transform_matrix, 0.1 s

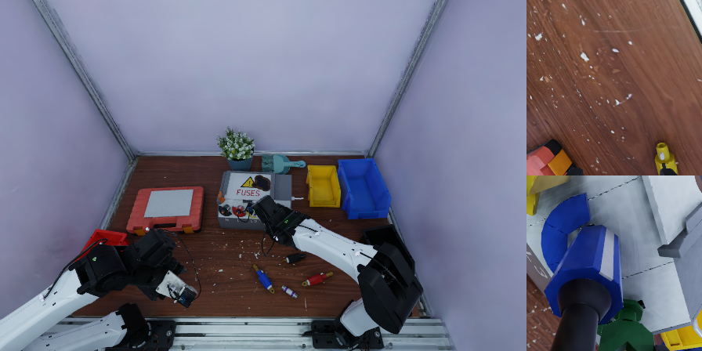R 323 -121 135, 68 -8 -73, 63 -43 64, 43. L 109 176 170, 22 -27 -94, -80 50 -33, 43. Camera -117 -69 877, 64 1 -77, 0 -100 -1
right matrix: 0.366 0.632 0.683 0.323 0.899 -0.431 -0.083 -0.121 0.241 0.644 -0.726 0.135; gripper: 0.043
left matrix: -0.560 -0.799 0.219 0.109 -0.822 0.504 -0.266 0.176 0.102 -0.329 -0.939 0.170; gripper: 0.043

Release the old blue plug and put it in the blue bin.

right matrix: 0.395 0.604 0.692 0.282 0.872 -0.484 -0.076 -0.116 0.289 0.634 -0.718 0.187; gripper: 0.044
left matrix: -0.560 -0.799 0.219 0.109 -0.822 0.504 -0.266 0.175 0.102 -0.329 -0.939 0.170; gripper: 0.044
